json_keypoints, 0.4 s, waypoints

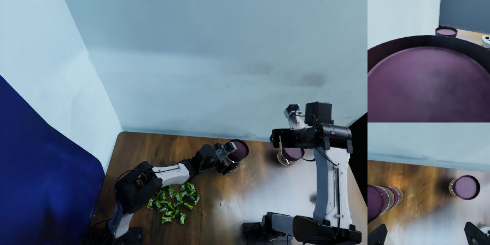R 277 -352 303, 48 0 -88, -1 -100 0, 95. L 291 -189 136, 34 -89 -31, -94 -35 -1, 80. Camera -92 46 959, 57 -2 -82, -4 -100 0
{"right": {"points": [219.2, -351.9, 408.6, 277.2, -295.2, 303.2, 276.6, -409.7, 303.5]}, "left": {"points": [250.0, -81.7, 172.2, 243.5, -206.2, 135.0, 337.6, -170.9, 136.1]}}

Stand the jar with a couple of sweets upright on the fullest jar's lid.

{"right": {"points": [219.1, -351.8, 408.7, 277.1, -295.0, 303.3, 276.5, -409.6, 303.5]}, "left": {"points": [252.7, -86.4, 170.1, 265.5, -203.9, 133.6, 321.5, -182.7, 134.2]}}
